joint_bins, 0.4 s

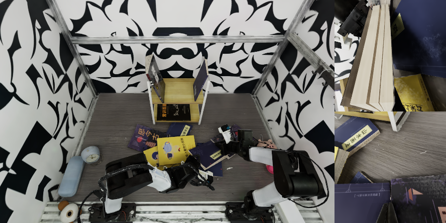R joints 0 88 29 7 -31 -13, 324 -219 33, 52 52 -68, 49 -83 -26, 0. L joints -71 108 42 40 -31 79, 229 -91 72, 74 -55 -39, -27 29 -92, 7. Camera -120 67 891, 62 -1 -78, -1 -100 0

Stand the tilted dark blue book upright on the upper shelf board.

118 120 145 96 121 118 0 128 116 133 108 128 128 0
